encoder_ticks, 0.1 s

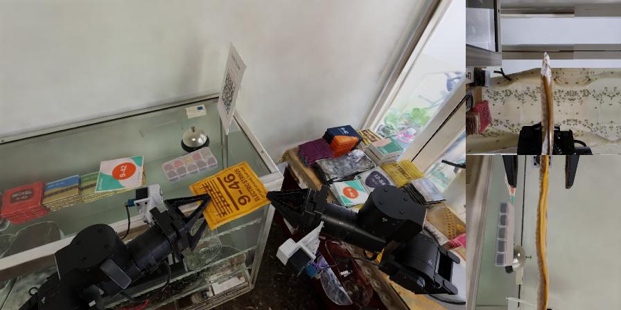R joints 51 58 76 -19 -11 -90, 183 -26 472, 46 89 -2, 1 1 100, 5. L joints -54 45 73 -29 -4 -90, 165 104 470, 64 -76 -1, 1 -1 100, 53. Camera -70 59 862, 69 -2 -73, -3 -100 0
2633,2712,2918,1831,1926,1021,5,1434,2559,2880,1717,2006,1021,53

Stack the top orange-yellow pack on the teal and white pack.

2633,2712,2918,1831,1926,1021,0,1434,2559,2880,1717,2006,1022,53
